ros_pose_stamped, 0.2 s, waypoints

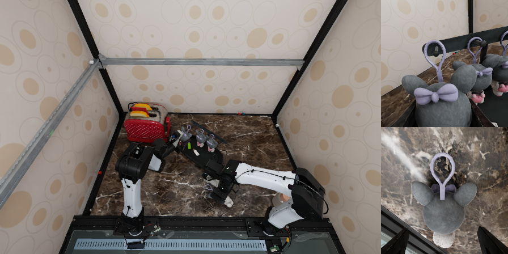R 138 -97 66, -1 -1 -100, 81 -59 0, 87. L 432 92 132, 70 -72 -3, -71 -68 -17, 58. Camera -139 71 893, 65 -1 -76, 0 -100 2
right_pose: {position: {x: 0.1380, y: -0.0971, z: 0.0656}, orientation: {x: 0.892, y: 0.453, z: -0.006, w: 0.002}}
right_gripper: {position: 0.0872}
left_pose: {position: {x: 0.4324, y: 0.0924, z: 0.1323}, orientation: {x: 0.634, y: -0.334, z: 0.664, w: 0.217}}
left_gripper: {position: 0.0580}

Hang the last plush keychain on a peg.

right_pose: {position: {x: 0.1416, y: -0.0906, z: 0.0469}, orientation: {x: 0.891, y: 0.454, z: -0.010, w: 0.004}}
right_gripper: {position: 0.0881}
left_pose: {position: {x: 0.4333, y: 0.0928, z: 0.1328}, orientation: {x: 0.633, y: -0.330, z: 0.666, w: 0.215}}
left_gripper: {position: 0.0472}
